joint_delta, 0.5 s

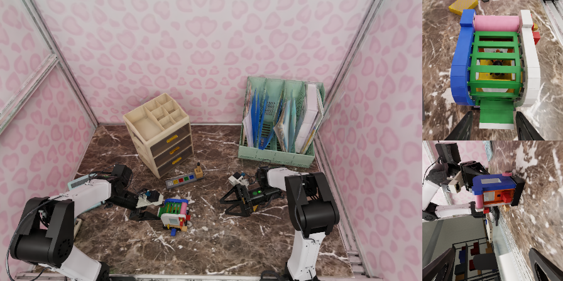R joints 10 110 59 -59 -76 -18, 242 -99 118, -24 95 -22, 0 -23 -97, 95. L joints -5 92 47 -43 50 88, 237 152 84, -6 -76 -65, -100 8 0, 52. Camera -103 -57 912, 63 2 -77, 1 -100 -1

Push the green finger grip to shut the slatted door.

R500500500500500500501 L566487567340497601538
